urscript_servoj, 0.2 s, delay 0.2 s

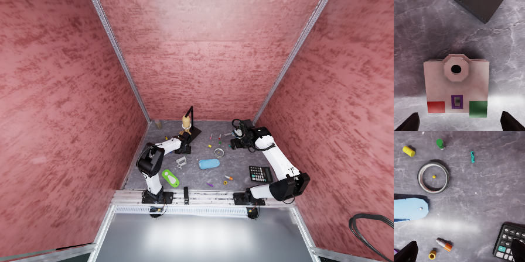R joints 15 81 84 -76 2 7, 285 -238 225, 29 4 -96, 13 -99 0, 94. L joints -26 104 65 -39 -6 -23, 336 160 40, 25 0 -97, -3 -100 -1, 82. Camera -130 52 873, 64 0 -77, 1 -100 1
servoj([0.2541, 1.4159, 1.4648, -1.3185, 0.0270, 0.1148]) # right
rq_move(0) # right
servoj([-0.4594, 1.8086, 1.1409, -0.6759, -0.1052, -0.4094]) # left
rq_move(31) # left

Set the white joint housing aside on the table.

servoj([-0.4423, 1.8496, 1.1253, -0.6102, -0.1029, -0.4009]) # left
